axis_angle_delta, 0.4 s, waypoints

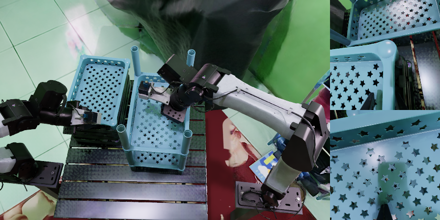R 180 -39 191, 7 43 -90, 99 -17 -1, 0. L 157 183 128, 28 -67 -69, -93 -2 -36, 27. Camera -223 -80 950, 48 4 -88, 10 -99 1

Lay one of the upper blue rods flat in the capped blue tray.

right position: -0.9 -1.8 -2.2; rotation: -0.91 0.42 0.02 3.6
left position: -0.1 0.1 1.2; rotation: 0.56 0.45 0.70 1.4; gripper: 2.8
